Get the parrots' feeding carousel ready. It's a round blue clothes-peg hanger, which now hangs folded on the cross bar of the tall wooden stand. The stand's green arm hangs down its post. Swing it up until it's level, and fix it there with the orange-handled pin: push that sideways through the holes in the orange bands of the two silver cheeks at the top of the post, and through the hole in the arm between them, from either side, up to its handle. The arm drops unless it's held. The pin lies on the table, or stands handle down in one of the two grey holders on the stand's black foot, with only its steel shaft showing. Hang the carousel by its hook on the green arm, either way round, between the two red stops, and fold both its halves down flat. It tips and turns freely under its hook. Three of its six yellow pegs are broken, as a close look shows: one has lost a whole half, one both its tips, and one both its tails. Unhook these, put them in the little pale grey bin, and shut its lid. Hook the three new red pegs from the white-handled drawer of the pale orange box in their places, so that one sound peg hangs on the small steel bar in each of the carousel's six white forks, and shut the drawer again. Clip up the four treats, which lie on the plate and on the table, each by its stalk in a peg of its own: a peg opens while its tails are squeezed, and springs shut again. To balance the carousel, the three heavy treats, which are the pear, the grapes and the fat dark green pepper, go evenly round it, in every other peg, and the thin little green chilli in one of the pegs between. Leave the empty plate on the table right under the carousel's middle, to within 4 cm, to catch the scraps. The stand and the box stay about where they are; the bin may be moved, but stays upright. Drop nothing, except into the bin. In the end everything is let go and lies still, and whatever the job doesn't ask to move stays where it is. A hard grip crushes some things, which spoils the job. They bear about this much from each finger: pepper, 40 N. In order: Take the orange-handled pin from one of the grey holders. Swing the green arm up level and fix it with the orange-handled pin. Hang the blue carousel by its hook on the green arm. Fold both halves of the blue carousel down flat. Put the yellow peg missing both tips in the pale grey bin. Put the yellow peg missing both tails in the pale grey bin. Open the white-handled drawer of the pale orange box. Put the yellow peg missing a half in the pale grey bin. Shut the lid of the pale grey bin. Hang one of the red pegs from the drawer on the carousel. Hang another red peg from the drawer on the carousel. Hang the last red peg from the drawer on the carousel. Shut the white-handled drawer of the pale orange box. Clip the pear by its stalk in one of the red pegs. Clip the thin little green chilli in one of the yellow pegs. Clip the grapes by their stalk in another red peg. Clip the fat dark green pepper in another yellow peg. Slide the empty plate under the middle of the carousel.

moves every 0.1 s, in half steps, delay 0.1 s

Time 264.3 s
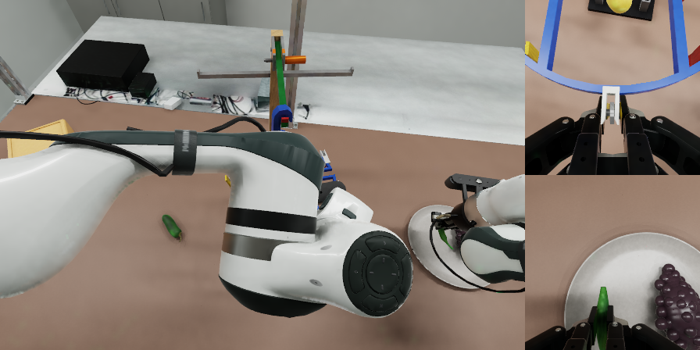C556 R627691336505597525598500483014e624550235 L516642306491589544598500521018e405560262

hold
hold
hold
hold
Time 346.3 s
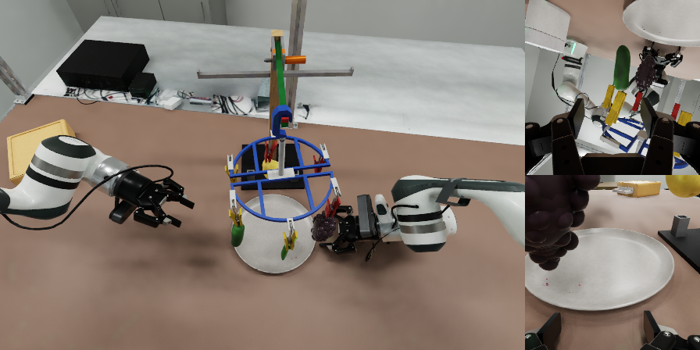C556 R543708339410543509510499600088e646593268 L453661328589527464529527592063e366554276

R630446478
R622436475
R608424475
R598416477496496499500
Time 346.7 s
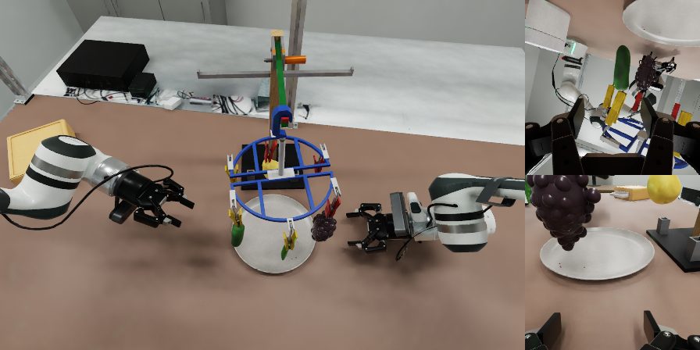C556 R563702338410542511511498599088e654585261 L453661328589527464529527592063e366554276

R592410477494496499500
R590406478494496499500
R562432481494496499500
R534458483494498499500
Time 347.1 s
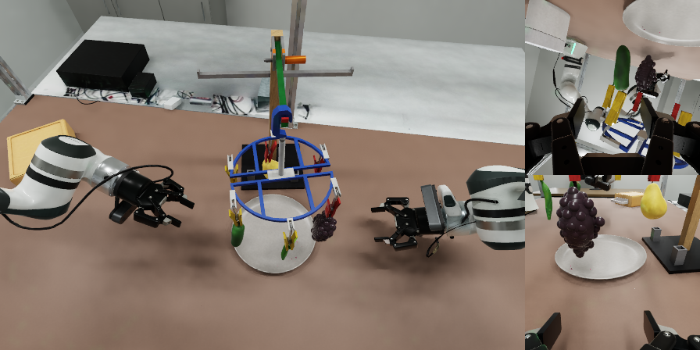C556 R578690337410542510510498599088e657575252 L453661328589527464529527592063e366554276

R508482487494498499500
R495494491494496501500
R491496495494496503500
R494494501
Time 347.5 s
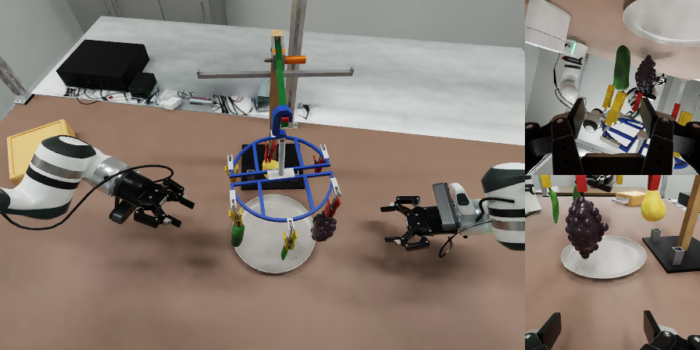C556 R581687335410543509510498600088e657571249 L453661328589527464529527592063e366554276

R494496503
R499496506
R499498508
R501498508
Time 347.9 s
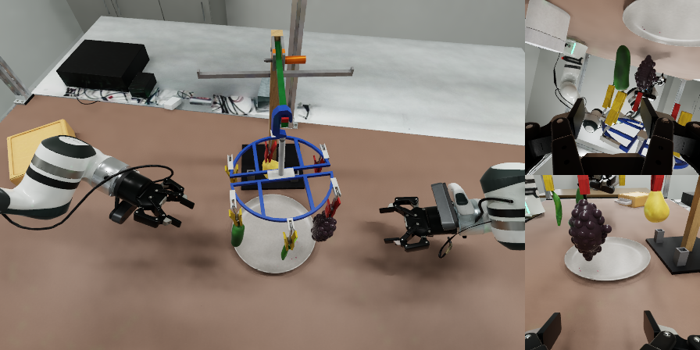C556 R580686334410542507508500600088e656571249 L453661328589527464529527592063e366554276

R501498506
hold
hold
hold
